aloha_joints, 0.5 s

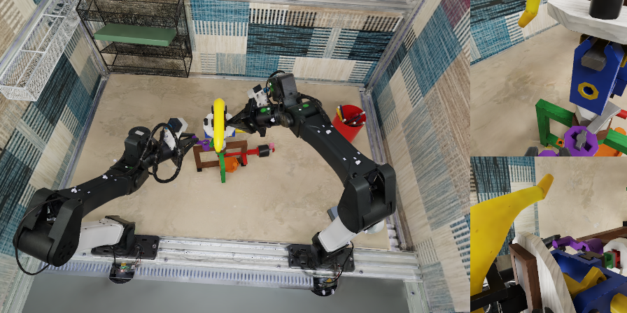R joints 28 91 80 -33 -45 54, 316 -5 264, 12 86 -49, -4 -49 -87, 1. L joints -18 67 24 28 30 10, 305 117 180, 63 -74 -25, -76 -65 -1, 13. Camera -184 -28 946, 49 1 -87, 6 -100 2
[-0.319, 1.170, 0.412, 0.480, 0.531, 0.171, 0.15, 0.482, 1.582, 1.396, -0.568, -0.781, 0.940, 0.01]

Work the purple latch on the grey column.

[-0.320, 1.171, 0.411, 0.483, 0.532, 0.171, 0.00, 0.482, 1.584, 1.411, -0.580, -0.780, 0.938, 0.08]
